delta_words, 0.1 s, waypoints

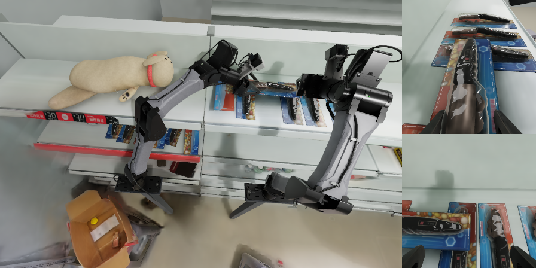R 380 420 447, 7 57 82, 100 0 -8, 92. L 223 499 511, 93 37 -5, -5 -1 -100, 50. Camera 842, 1 86 51, 100 -1 0

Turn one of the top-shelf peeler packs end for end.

R left 22 up 24 near 11 tipaway 7 ccw 8 tipright 6 L left 9 up 36 tipnear 1 ccw 1 close 43
